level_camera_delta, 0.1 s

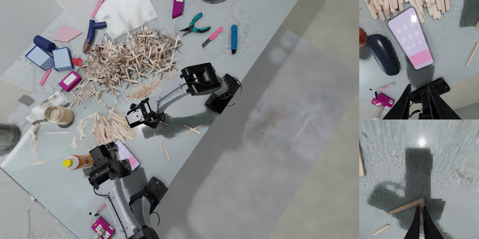R -114 1072 154, 1 100 -1, 44 0 90, 8. L -241 983 -77, 1 100 -1, 95 -1 31, 34. Camera 1093, 0 99 14, 100 0 0

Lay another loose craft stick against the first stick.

R500500500500500500498 L500500500500500500499
